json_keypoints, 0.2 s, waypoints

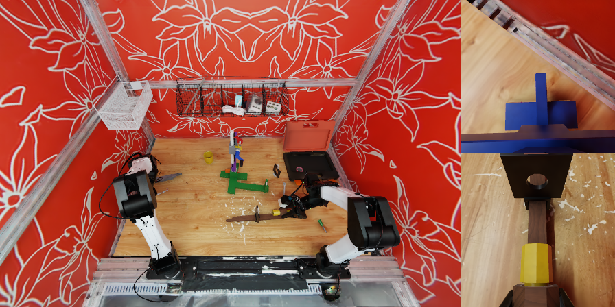R 215 -172 51, -7 72 -69, 100 8 -1, 32. L 275 491 57, -33 41 -85, 80 60 -2, 18. Camera -138 59 881, 65 1 -76, 0 -100 -1
{"right": {"points": [223.0, -259.1, 132.9, 189.0, -174.3, 50.9, 240.8, -170.1, 50.2]}, "left": {"points": [314.1, 441.8, 158.9, 290.2, 502.5, 56.4, 259.6, 479.3, 57.0]}}

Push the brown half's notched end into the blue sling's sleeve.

{"right": {"points": [222.5, -258.5, 130.6, 203.9, -173.1, 47.8, 223.9, -171.3, 47.5]}, "left": {"points": [315.9, 443.3, 150.1, 294.5, 501.4, 45.6, 264.1, 478.3, 45.9]}}
